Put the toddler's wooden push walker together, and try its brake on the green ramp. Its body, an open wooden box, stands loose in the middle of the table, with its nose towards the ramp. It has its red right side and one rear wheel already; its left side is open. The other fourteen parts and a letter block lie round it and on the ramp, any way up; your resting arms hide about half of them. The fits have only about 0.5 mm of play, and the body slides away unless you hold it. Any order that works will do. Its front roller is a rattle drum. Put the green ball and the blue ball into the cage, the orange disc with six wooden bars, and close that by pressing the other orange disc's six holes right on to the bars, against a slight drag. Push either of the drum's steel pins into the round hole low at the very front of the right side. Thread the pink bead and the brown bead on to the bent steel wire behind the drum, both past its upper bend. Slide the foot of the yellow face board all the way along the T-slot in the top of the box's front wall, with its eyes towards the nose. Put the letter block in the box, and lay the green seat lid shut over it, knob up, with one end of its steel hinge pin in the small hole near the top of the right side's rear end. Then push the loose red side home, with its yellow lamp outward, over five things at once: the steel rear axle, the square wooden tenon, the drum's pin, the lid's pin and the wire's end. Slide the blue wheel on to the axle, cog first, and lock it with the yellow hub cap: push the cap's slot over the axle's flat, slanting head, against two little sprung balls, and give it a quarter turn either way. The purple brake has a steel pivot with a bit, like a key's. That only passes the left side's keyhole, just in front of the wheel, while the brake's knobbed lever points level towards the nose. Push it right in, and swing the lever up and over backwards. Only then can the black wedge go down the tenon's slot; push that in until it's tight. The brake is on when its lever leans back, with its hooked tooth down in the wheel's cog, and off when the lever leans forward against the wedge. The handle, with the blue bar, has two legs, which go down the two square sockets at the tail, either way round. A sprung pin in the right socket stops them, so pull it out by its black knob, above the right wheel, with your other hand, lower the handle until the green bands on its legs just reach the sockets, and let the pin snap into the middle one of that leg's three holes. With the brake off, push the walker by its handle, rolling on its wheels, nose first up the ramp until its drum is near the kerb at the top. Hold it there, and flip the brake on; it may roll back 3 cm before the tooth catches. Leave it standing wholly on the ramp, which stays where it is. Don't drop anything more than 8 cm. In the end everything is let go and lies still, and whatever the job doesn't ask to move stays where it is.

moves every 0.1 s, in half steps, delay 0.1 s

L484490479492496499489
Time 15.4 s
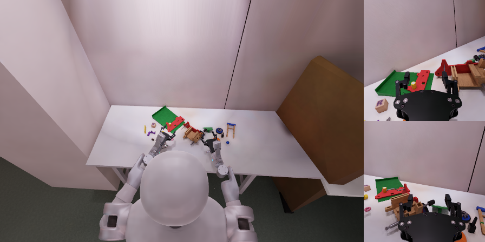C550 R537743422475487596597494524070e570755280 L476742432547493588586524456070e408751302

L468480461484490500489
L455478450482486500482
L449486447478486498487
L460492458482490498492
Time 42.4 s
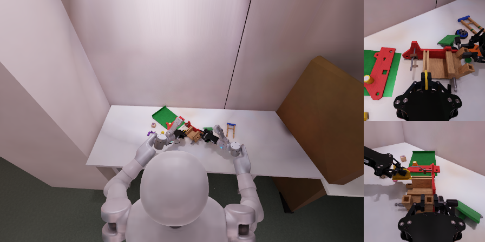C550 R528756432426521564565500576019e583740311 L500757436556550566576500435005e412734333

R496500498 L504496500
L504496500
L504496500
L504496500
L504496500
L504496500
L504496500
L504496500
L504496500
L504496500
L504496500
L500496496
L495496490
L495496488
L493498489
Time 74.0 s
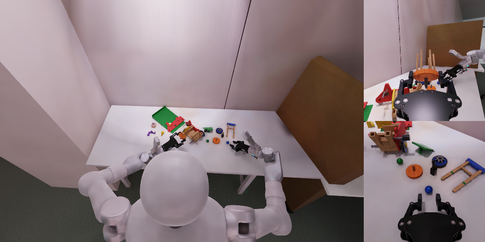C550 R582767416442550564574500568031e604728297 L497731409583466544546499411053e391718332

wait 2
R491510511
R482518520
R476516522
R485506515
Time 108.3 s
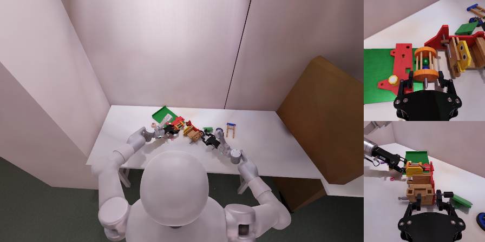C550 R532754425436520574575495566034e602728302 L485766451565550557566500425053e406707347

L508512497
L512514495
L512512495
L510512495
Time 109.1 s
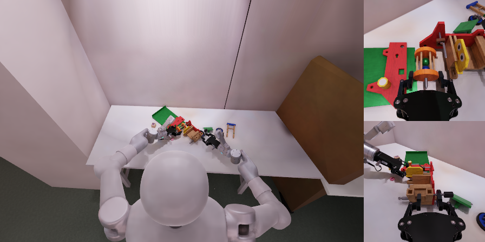C550 R532754425436520574575495566034e602728303 L488770450565550557566500425053e408709347

hold
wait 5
R493506511
R486510521498498502500
R484506522
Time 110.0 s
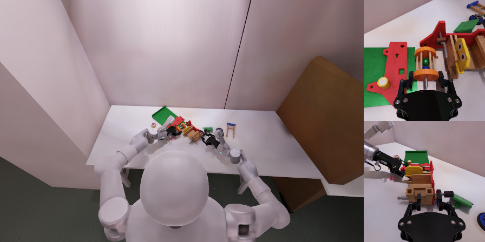C550 R531756427435520574575496567034e601729304 L488770450564550558567500425053e408709347

R488500519
R489500515
R491502513
R493502511
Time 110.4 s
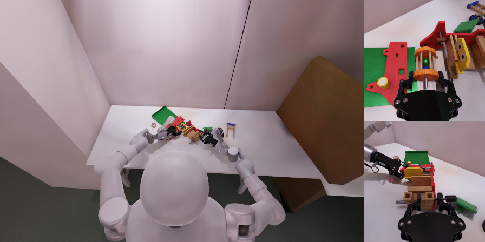C550 R529757430435520573574497567034e598730307 L488770450564550558567500425053e408709347

R493500511
R491498511
R495498507500500502474
R498498504500500502474
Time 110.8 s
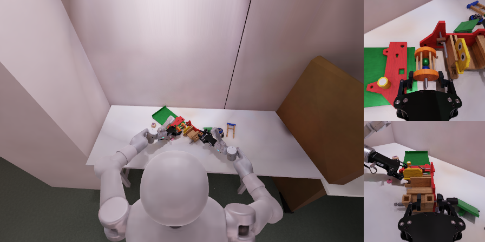C550 R527757432435520573574497567030e596731309 L488770450564550558567500425053e408709347

R500498502500500500484
R500498502500500500491
R502498502500500500491
R502498502500500500491
R502496504496500500490
R503496506492500503490
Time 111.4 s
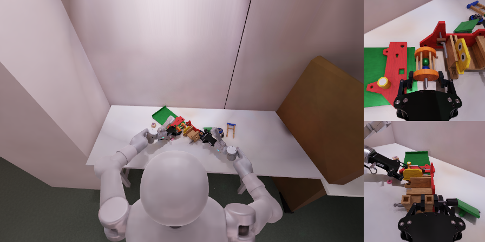C550 R527757432434520573574498567018e596731309 L488770450564550558567500425053e408709347

R502496504
hold
hold
hold
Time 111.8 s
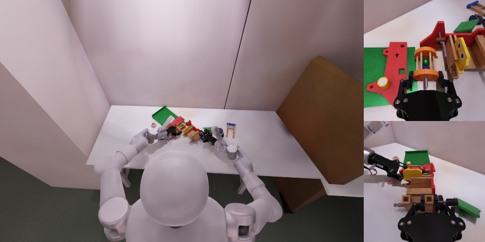C550 R527757432434522572574500567018e596730310 L489770450564550558567500425053e409709347

L502500500
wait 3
L506500503
L511500507
L513500509
L511500509
L513500511
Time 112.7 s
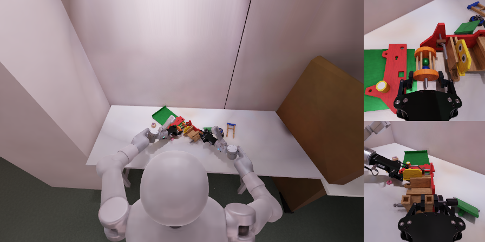C550 R528757433435522572574500567018e596730310 L490770451564550558567500425053e411709348

R496500498 L513500511
R496500498 L511500505
L509500505
L511500507
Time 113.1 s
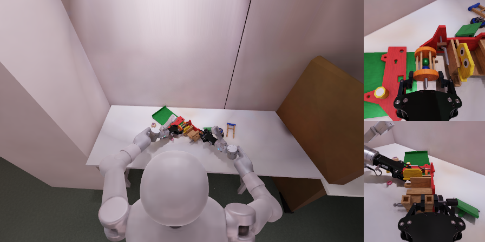C550 R528757433434521572574500567018e596730310 L492770453564550558567500425053e414709349

L513500509
L509500505
hold
L500500496
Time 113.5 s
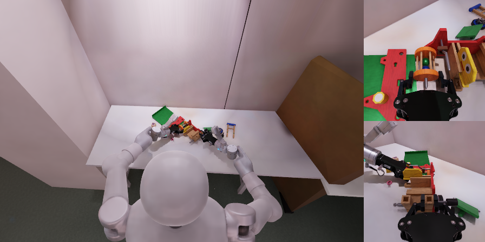C550 R528757433434522572574500567018e596730310 L493770454564550558567500426053e416709350

hold
hold
hold
hold
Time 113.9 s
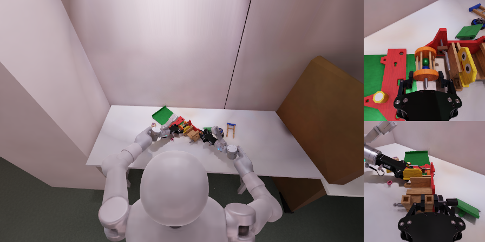C550 R528757433434522572574500567018e596730310 L493770454564550558567500426053e416709350

L502500500498500500514
L502500500498500500508
L502500500500500500505
hold
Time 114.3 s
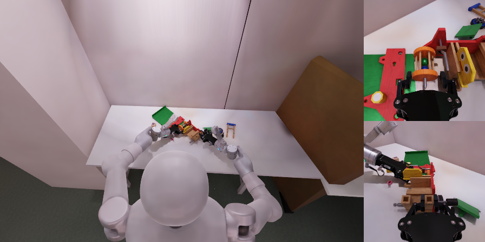C550 R527757433434522572574500567018e596730310 L494770454564551557567500425062e416709350

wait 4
L483486486
L467474473
L444466479496492500500
L437464492494484503500
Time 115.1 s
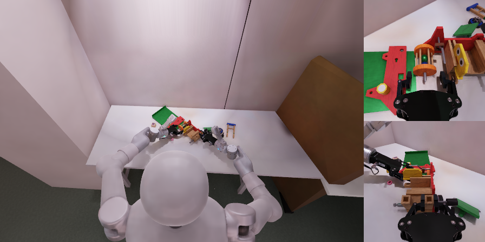C550 R528757433434522572574500567018e596730310 L489767451563551558568500426061e409707348

L432466501494478505494
L430472505492476505494
L440478506492480503495
L438482508494480503500
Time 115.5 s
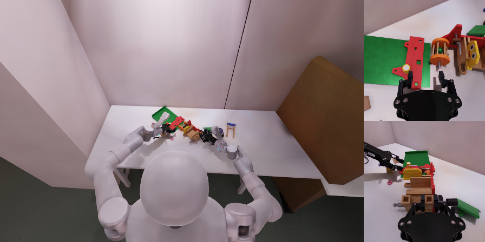C550 R528757433434522572574500567018e596730310 L474762451551557564579498439056e399704344

L432488507492478505500
L434490506492480505500
L436494508494480505495e483506486
L430500507492476505495e485510485
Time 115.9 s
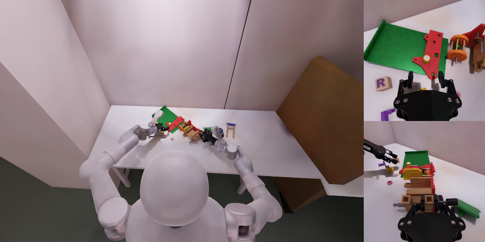C550 R528757433434522572574500567018e596730310 L462760452540561568587498450054e395702342

L436508504490478503500
L442512504492480503500
L446514505494482503500
L452516503494484503500
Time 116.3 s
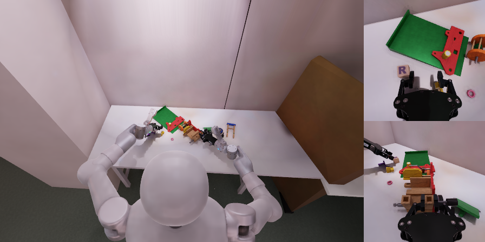C550 R528757433434522572574500567018e596730310 L450761454528566570593498464051e393703340

L460512502494486503500
L474510501496492502500
L478510502498494502500
L478510502496492502500
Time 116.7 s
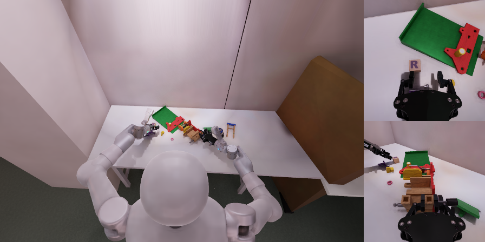C550 R528757433434522572574500567018e596730310 L443763454521568570596499472051e392704340

L480510500496492500500
L486508501
L488510501498496500500
L484508502498494502500
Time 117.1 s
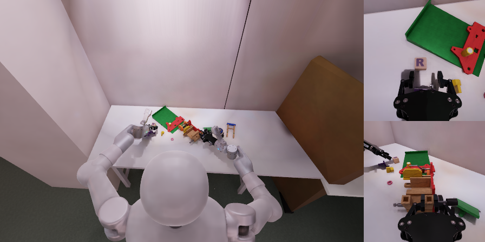C550 R528757433434522572574500567018e596730310 L440765454518570570597499476051e392704340

L486508499498494502500
L494506499
L500504498
hold
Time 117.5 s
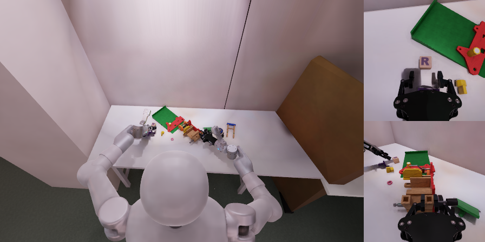C550 R528757433434522572574500567018e596730310 L437765455515570570598500479051e392704340

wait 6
L501514514
L504524524
L506526523
L503516514
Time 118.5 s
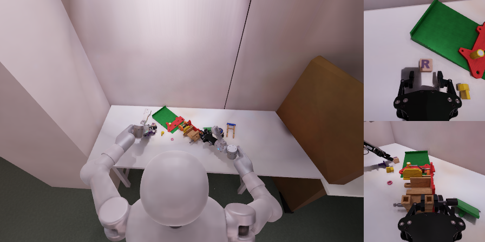C550 R528757433434522572574500567018e596730310 L438768457515570569598500479051e395705341

L501514510500502500500
L501514512
L501514512
L503512512
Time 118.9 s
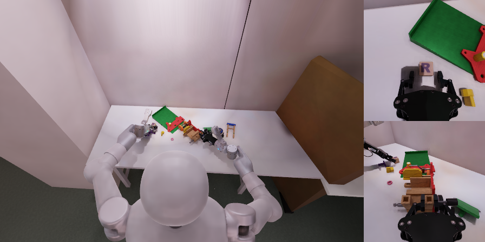C550 R528757433434522572574500567018e596730310 L438771460516570569598500478051e398706343

L501510508
L501510508
L501510510
L503508508
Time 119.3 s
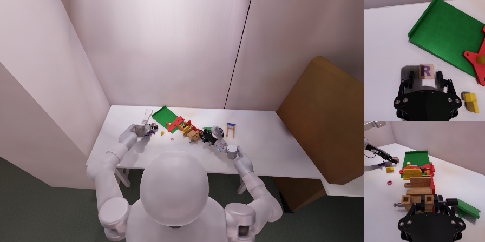C550 R528757433434522572574500567018e596730310 L439773462516570569598500478051e401706344

L500502502
L500500500
L498500500500500500466
L498500500500500500466
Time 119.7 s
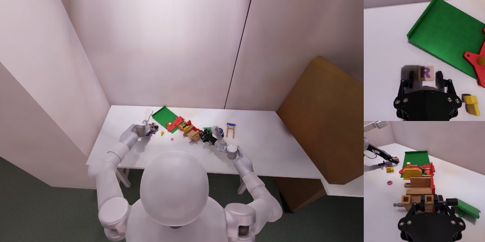C550 R528757433434522572574500567018e596730310 L439774462516570569598500478045e402707345

L498500500500500500477
L498500500500500500489
L498500500500500500489
L498500500500500500489
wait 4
L500476500
L500454500
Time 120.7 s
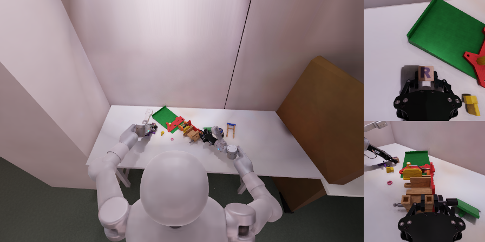C550 R528757433434522572574500567018e596730310 L439774462516571569598500478029e401706345

L525442491506508497490
L550448481508514495490
L562464472510518495490
L567470469509518493490
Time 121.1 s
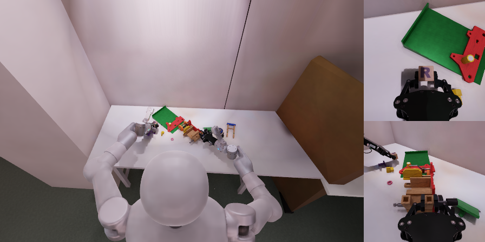C550 R528757433434522572574500567018e596730310 L445765459521568570596499472029e397704343

L563480468507518493490
L565486466508518495490
L565488466508518495490
L565490466508516495490
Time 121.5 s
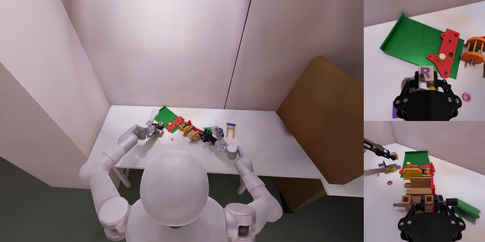C550 R528757433434522572574500567018e596730310 L457761453532563571592498460029e394704341

L565492466508516495490e495520490
L569496463508518495490e497522490
L567498463505516493490
L565498464507516493490
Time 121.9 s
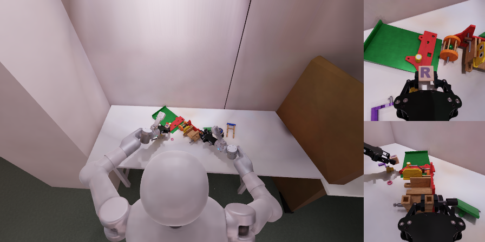C550 R528757433434522572574500567018e596730310 L470759447542558570587498450029e393707339

L569500463507518493490
L567506463506518495490
L569506463508518495490
L573508461507518493490
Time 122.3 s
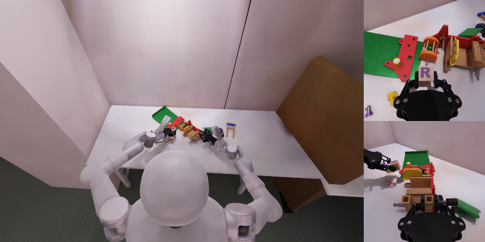C550 R528757433434522572574500567018e596730310 L483759439553552567579498439029e394709339

L569512461507518493490
L561512466508516495490
L551512471506514495490
L544510476504512496490
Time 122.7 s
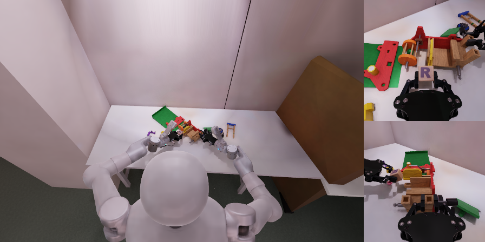C550 R528757433434522572574500567018e596730310 L493762434561547564573499431029e396712339

L534508483502508498490
L527506487502506498490
L523506492502506498490
L518508496
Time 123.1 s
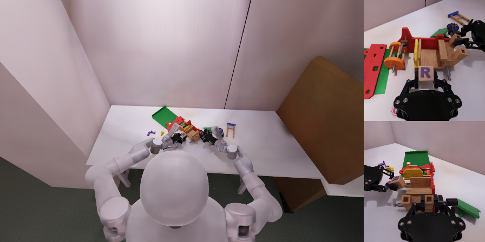C550 R528757433434522572574500567018e596730310 L499763431565545561569499427029e398713340

L518506498502502498490e512516499
L520506498e512516499
L518508496500504498490
L516504498
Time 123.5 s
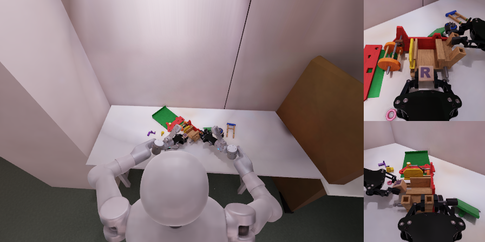C550 R528757433434522572574500567018e596730310 L502765430566544560567499426029e400715340

L510500501
L508498499
L504498500
L504496500
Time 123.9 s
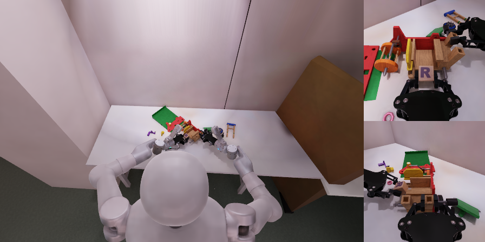C550 R528757433434522572574500567018e596730310 L503766430567544560567499426029e401716341

L504496500
L504496500
L504498500
L504498500
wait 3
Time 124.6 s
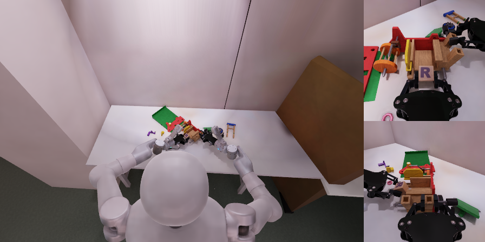C550 R528757433434522572574500567018e596730310 L504766430567544559567499425029e402716341

L509500509502498500490
L518500516
L515500511
L511500511
L511502513
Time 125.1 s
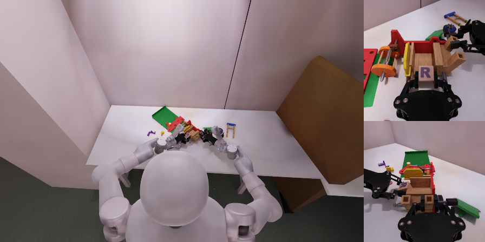C550 R528757433434522572574500567018e596730310 L506766433567544560567499426029e404716342

L513500513
L511500509
L509500509
L511500509
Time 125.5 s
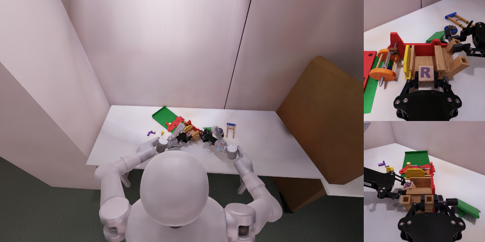C550 R528757433434522572574500567018e596730310 L508767435567544560567500426029e407717343

L511500509
L509500507
L504500504
hold
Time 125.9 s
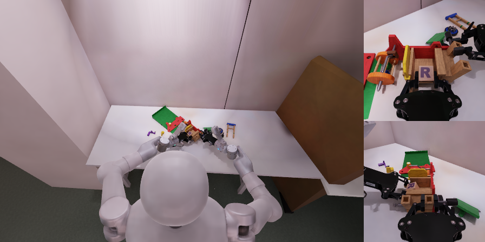C550 R528757433434522572574500567018e596730310 L510767436567543560567499426029e409717344

hold
hold
L500498502500500500514
L500500502500500500505
hold
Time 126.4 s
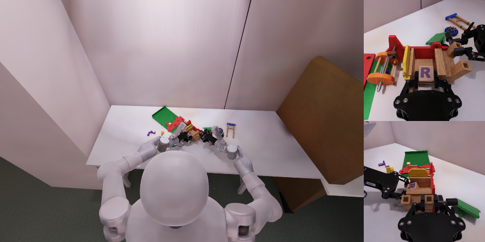C550 R528757433434522572574500567018e596730310 L510767436567543560567500426037e410717344

hold
hold
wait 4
L489498489
L476494478
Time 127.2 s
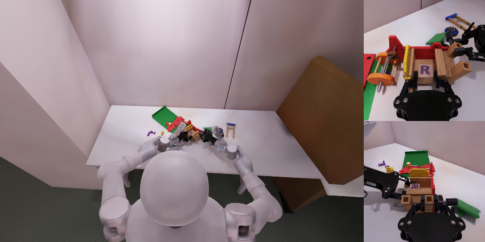C550 R528757433434522572574500567018e596730310 L510766436567543560567500426034e409717344

L472496477
L476500478
L480500480
L476502482496500502500
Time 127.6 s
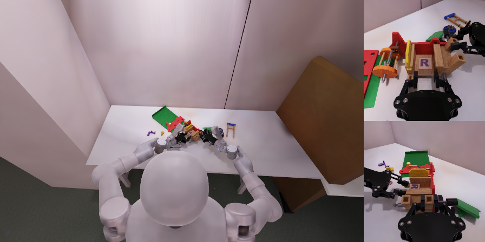C550 R528757433434522572574500567018e596730310 L506765432567543561567500426034e404716342

L481502488494498505500
L485500495494498505500
L490496499494498505500
L488496501493498507500
